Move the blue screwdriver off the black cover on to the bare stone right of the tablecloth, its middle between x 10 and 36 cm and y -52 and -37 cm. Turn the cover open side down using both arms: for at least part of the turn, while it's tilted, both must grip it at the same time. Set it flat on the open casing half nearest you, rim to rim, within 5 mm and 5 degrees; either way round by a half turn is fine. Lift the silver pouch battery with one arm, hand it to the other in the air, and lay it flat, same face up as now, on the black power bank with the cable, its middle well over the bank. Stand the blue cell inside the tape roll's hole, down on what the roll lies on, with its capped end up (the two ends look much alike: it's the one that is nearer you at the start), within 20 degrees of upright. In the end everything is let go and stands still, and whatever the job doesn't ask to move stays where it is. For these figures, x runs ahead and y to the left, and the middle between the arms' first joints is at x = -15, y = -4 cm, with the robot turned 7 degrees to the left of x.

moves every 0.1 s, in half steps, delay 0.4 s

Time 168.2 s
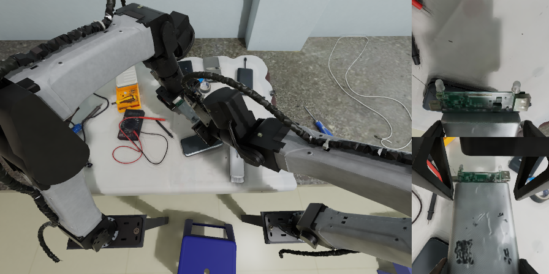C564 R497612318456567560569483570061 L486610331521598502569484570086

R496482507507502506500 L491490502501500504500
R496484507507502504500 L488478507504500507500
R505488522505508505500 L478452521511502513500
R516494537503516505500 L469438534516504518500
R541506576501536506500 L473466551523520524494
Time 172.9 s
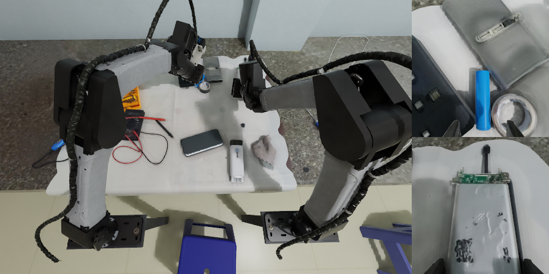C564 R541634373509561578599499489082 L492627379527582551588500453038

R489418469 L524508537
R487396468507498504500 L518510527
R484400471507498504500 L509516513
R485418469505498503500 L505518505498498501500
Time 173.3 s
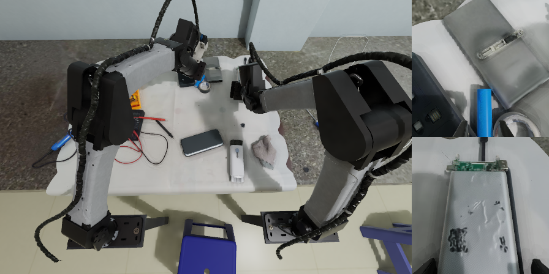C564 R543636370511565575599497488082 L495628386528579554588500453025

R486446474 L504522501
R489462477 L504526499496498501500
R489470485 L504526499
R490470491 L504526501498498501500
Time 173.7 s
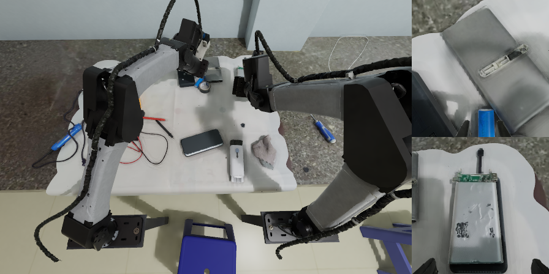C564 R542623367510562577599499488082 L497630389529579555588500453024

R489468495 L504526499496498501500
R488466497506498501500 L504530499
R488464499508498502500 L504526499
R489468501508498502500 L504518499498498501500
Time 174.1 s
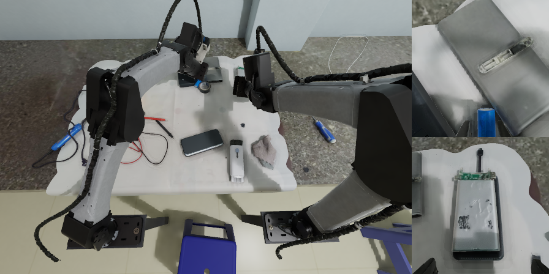C564 R542622364511564576599498488082 L496633388528580553588500453024

R493480502 L506510501
R497492503 L506510501
R497498503 L506508501
L504504501
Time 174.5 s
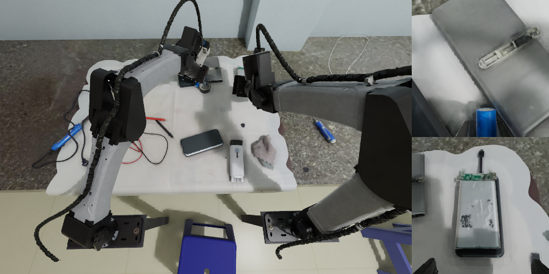C564 R541619363510563577599498489082 L496636388527581551588500453024

L504504501
L501504502
L501504502
hold
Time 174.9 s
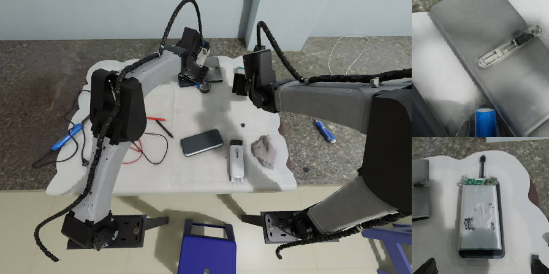C564 R541618363510562578599499489082 L496637388527582551588500453024

hold
hold
hold
hold
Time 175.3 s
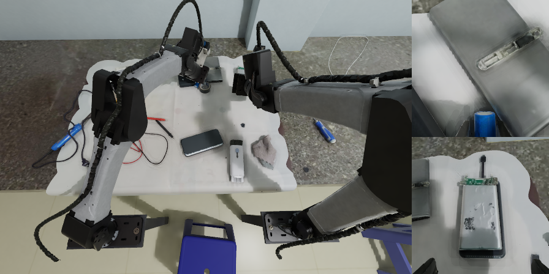C564 R541618363510562578599499489082 L497637388527581551588500453024

L498500500500500500495
L498500500500500500495
L500500500500500500490
L500500500500500500491
L500500500500500500491
L500500500500500500495
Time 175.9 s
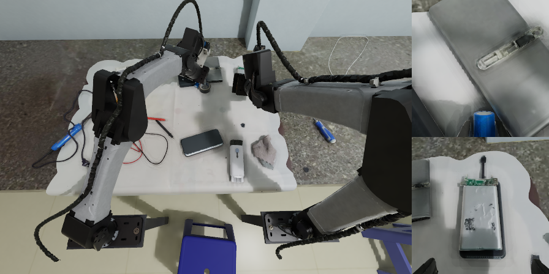C564 R541618363510562578599499489082 L497638388527582551589500454019

L500500500500500500495
R491502502500492500495 L500492500502500500495
R483504504502484500495 L501486502502500499505
R459502508509462498490 L501466504507502498500
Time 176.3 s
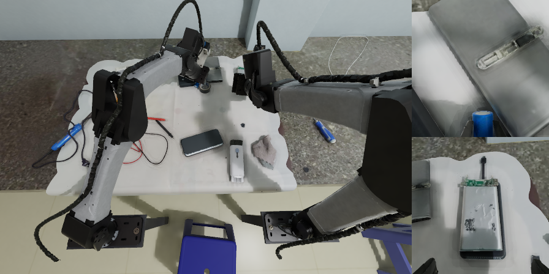C564 R541618364510562578599499489082 L497638388527582551589500454017

R438504509515442498490 L502448507509502496500
R423504502522426493490 L504426507512502495500
R415502494527418490490 L506406508516502494500
R415490487536414486490 L506386510518500492500
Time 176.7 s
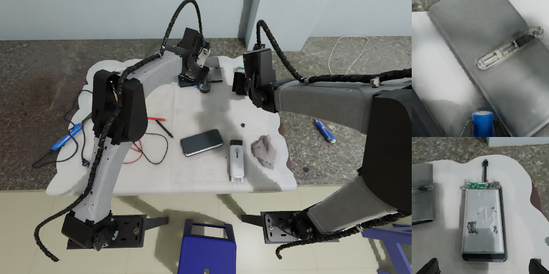C564 R539616365506560580600500493075 L497638388527582551589500454017

R416480483543414484490 L506364510523500489500
R421472470552414480490 L507362506517496482500
R423466460559414479490 L506370499509490473500
R429462445565416477490 L506400483491482461500
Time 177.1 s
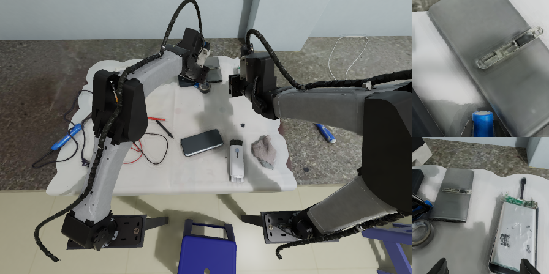C564 R527615365479549584596496527060 L497637388527582551589500454017

R435458437570418476494 L508426469475476451500
R443460428572426476500 L506438460462470443500
R452462426571432478500 L500442457455464440500
R466474436556448481500 L499440452451462439500
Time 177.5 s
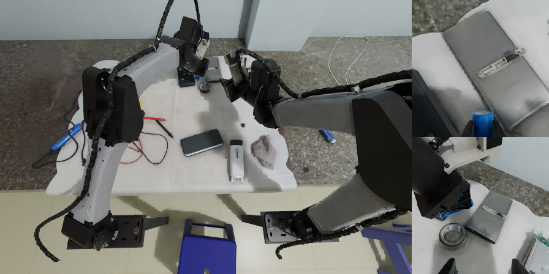C564 R516610362450531581579477558045 L498627388530579554590494458017

R478484447543460486500 L502436449449462440500
R489498462527474490500 L505430446446462441500
R497508472514482493500 L507426446446460443500
R503520480503490495500 L506424444442460444500
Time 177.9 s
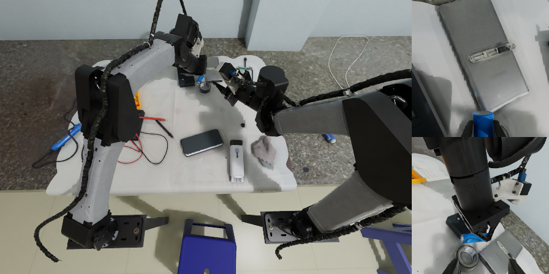C564 R508602354428512569555450567043 L498627383541581542591465479017

R506526483499492496500 L504424443439460446500
R508530485495494495500 L504422443437460447500
R508530485495494495500 L502420443436460449500
R505528489495496497500 L501420445439464454500
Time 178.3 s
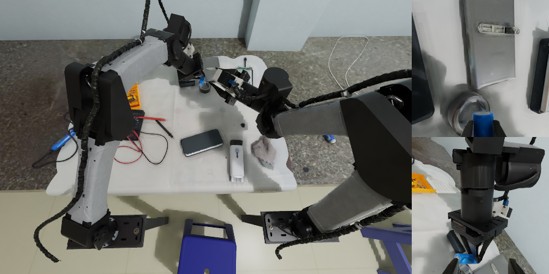C564 R506599351423505563548440564043 L497626377551581530583445507017

R502518492 L503418447444466459500
R499508496 L504422458457474467500
L502428466469482474500
L504434476482490479500
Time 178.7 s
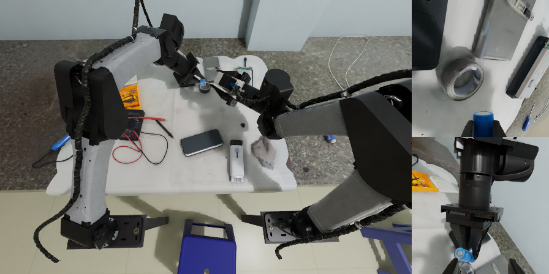C564 R507601350421507561546439565043 L497623369563576516563438547017

L500440482492496484500
L499442485497498487500
L499444487500500490500
L497444489502500490500
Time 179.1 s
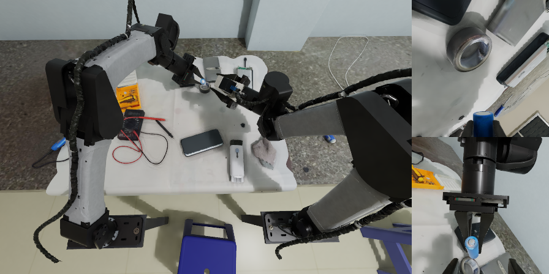C564 R507602349421508561545440566043 L498620366568572510551443565017

L497444489504500491500
L498448493506500493500
L501460496505500495500
L502482500
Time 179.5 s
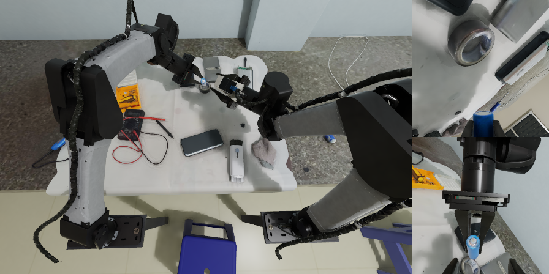C564 R507602349421508561545440566043 L498619365570571508548445568017

hold
L500510500
L500510502
L500510502
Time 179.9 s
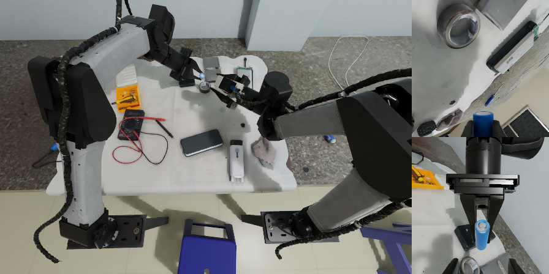C564 R507602349421508561545440566043 L497612364573568510546441566017

L500508502
L500508502
L500508502
L500508502
L500508502
L500508502
R489502510 L500508502
R479504519500498502500 L500508500
R458510535499496504500 L500508500
R444514552499496506500 L500508502
R444514544497496503500 L500506502
R453508534 L500506500
R470504523 L500506500
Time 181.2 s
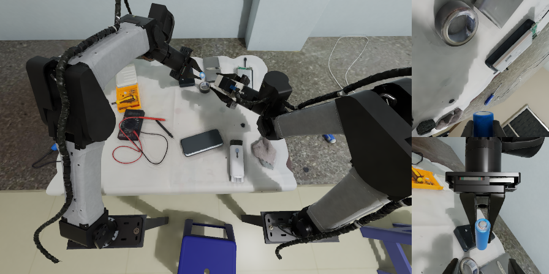C564 R506602350421507560545440566043 L497612364573568510546441566017

R476508521
R484518517
R487520511494502499500
R490518508494500499500
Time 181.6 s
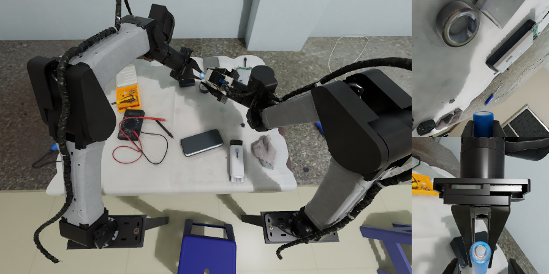C564 R498602356419504558545440566043 L497612364573568510546441567017

R490516508
R490514506494500499495
R490514506494500499495
R491514504496500499490
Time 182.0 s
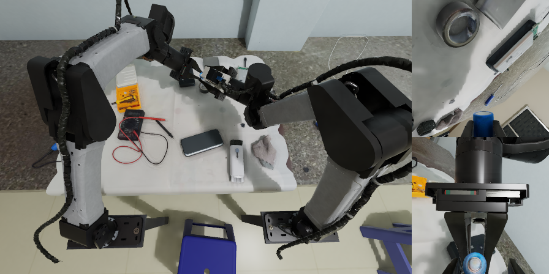C564 R498603358419505559545440566043 L497612364572568510546441567017

R495510503496500499490
R497506503498502500490
R500500502500502500490
R500496502502500500490
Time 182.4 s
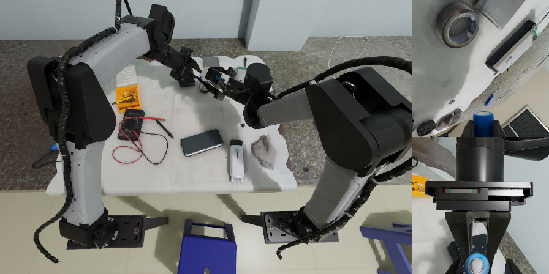C564 R497603358419505559545441567037 L497612364572568510546441566017

R500496500502500500490
R500496500502500500490
R502496500502500500491
R502496500502500500495
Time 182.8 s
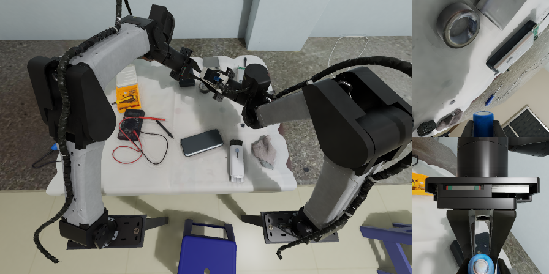C564 R496605358419507559545442568020 L497612364572568510546441567017

R502496500502500500495
R500496500502500500495
R500496500502500500505
R500496500
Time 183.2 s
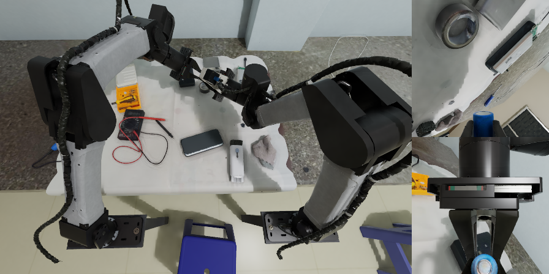C564 R496605358419507559545442568017 L497612364573568511546441567017

R502496500
R500496500
R500496500
R500496500
R500496500
R500496500
R500496500
R500496500
R500496500
R500496500
L500500500500502500528
R500496500 L500500500500502500528
L501498502500500498518
L502494507
L504490509
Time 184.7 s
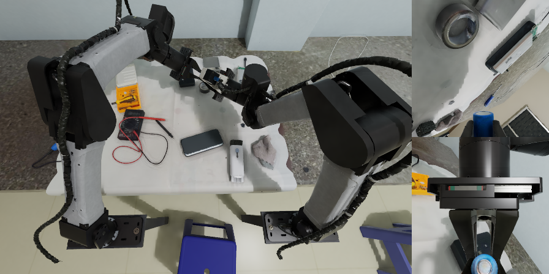C564 R496605358419507559545442568018 L497612364572568510546441567022

L504492509
L490480506
L479470503
R501506502489504501500 L450446494506502501540
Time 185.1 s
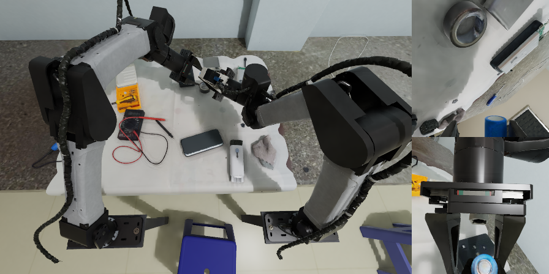C564 R496604358419505559545441567018 L497613363572569508547443568045

R503510505483508504500 L423420487511504505540
R509518513463520509500 L408402473529510517530
R512522517447532514500 L403386458546518530510
R519526515436542517500 L404382437559526543505
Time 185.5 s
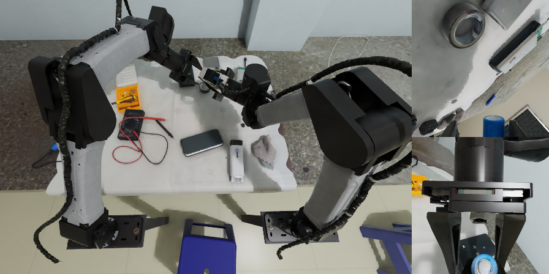C564 R496604358419506559545441567018 L496613363572569509546443568054

R525520514434550519500 L402396429565532555500
R536516511433556521500 L395422425563534563500
R544522507435560521500 L384442426559534568500
R545524501442560519500 L377454422556534574500
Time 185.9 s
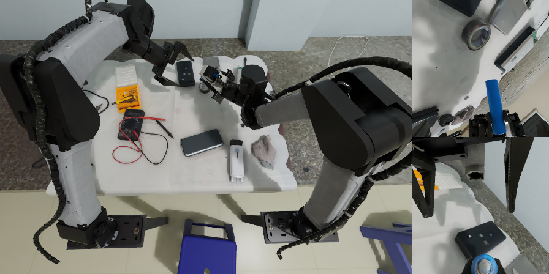C564 R497610360426517565555459573018 L481602359566574515556439556093

R544524496449556516500 L376456418554534575500
R538514495462544511500 L377458412551536578500
R532502496473534508500 L377458412546536579500
R523490499486524507500 L386466420539534576500
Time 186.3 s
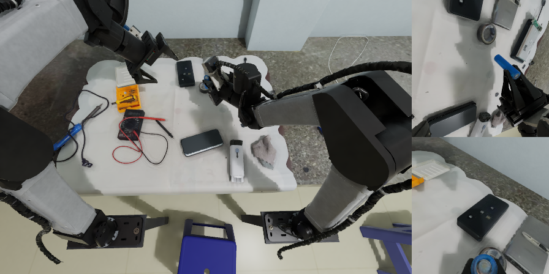C564 R501614361443533575575486564018 L467592347547584527579446528093

R513482499495514505500 L393474426534530572500
R504478501501508504500 L415482444523522557500
R500474500503504503500 L435486461518516546500
R500472500 L457486483513510530500
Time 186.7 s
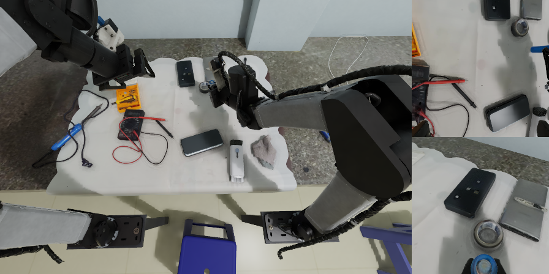C564 R506619360456546577586498551018 L451587332524589540596473503093

R498472500 L471490491510504519500
R500474502 L478488497507500512500
R498482501 L482484498508498508500
R500494502 L484484498509498506500
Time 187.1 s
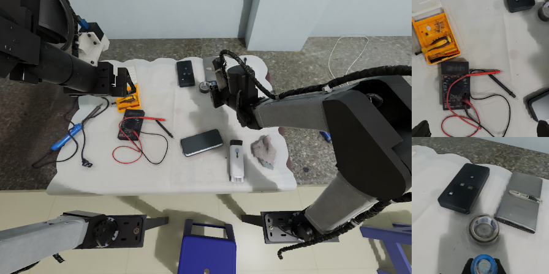C564 R507620360458547578588499548018 L443586325511589545599493491093

L486484499509498506500
L488486497507498504500
L494490499505498503500
L498496501
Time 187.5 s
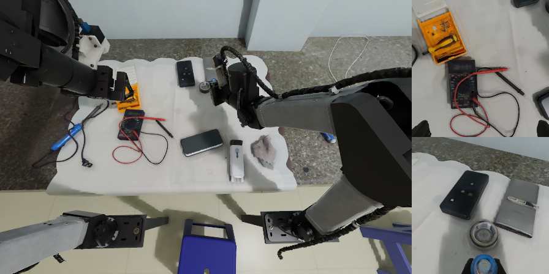C564 R507616360458545579588499548018 L441587324507589544599497489093

hold
hold
hold
hold
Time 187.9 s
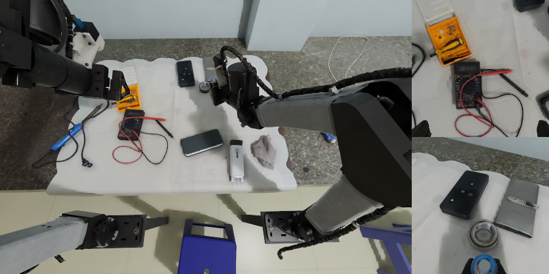C564 R507616360458545579588499548018 L440585324505588548599500490093

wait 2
R496502509
R491504518
R479512542
R471530559
R467554566493500496500
